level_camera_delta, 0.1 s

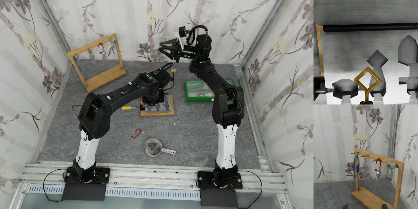R 32 561 656, -98 -9 16, 16 0 99, 31. L -2 789 508, 6 95 30, 100 -7 1, 3. Camera 903, 1 85 53, 100 -1 0

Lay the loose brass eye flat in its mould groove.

R500500500500500500499 L514495512502493500497
